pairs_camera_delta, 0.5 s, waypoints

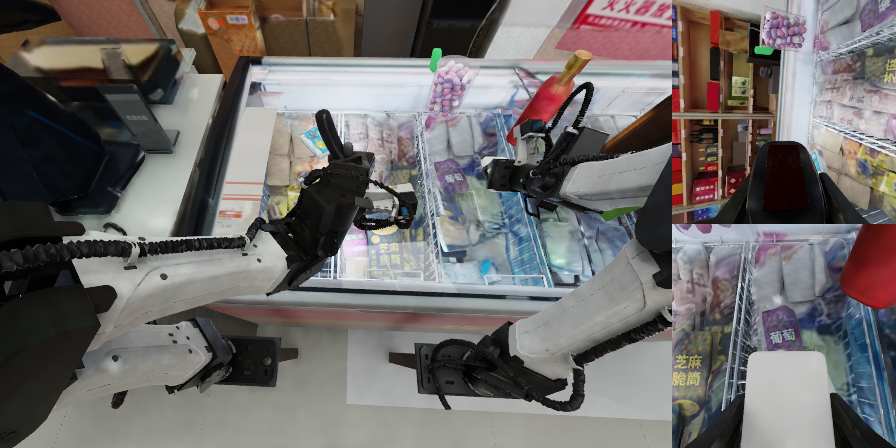R 395 -129 650, 0 -35 94, 100 3 1, 60. L 46 -102 496, 36 -68 64, 7 70 71, 43. Camera 545, -2 -43 -90

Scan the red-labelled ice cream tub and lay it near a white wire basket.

R: position x=+10 y=-4 z=+6 rotation rx=+0.3 ry=+1.9 rz=+0.4 grip=-4 | L: position x=-9 y=+7 z=+3 rotation rx=-0.9 ry=-2.2 rz=+0.2 grip=-24
